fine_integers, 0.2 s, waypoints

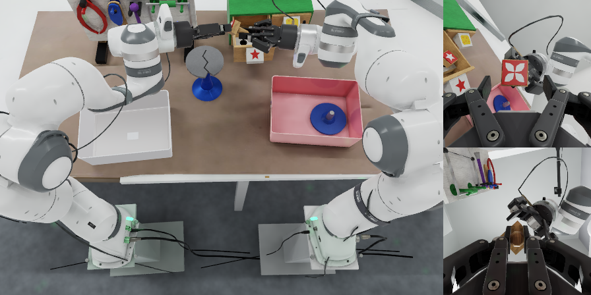R 517 -75 322, 12 99 0, -98 12 16, 20. L 513 -23 343, 26 -96 -14, -56 -26 79, 73. Camera -192 -12 1110, 38 1 -92, 0 -100 -1
51708,-7466,32192,-10334,13712,12383,1959,51341,-2267,34334,17211,-3411,6752,7275

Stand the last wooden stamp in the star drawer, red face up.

51518,-7510,32299,-10308,13734,12398,0,52128,-2992,34072,17177,-3489,6864,7250
